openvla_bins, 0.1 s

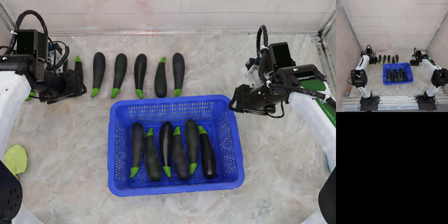R 200 -14 826, -36 23 91, -93 -11 -34, 46. L -260 -56 822, 25 12 96, -95 22 23, 53. Camera 883, 0 -43 -90

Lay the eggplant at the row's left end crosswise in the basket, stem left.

128 128 128 128 128 128 125 111 116 134 132 123 131 160
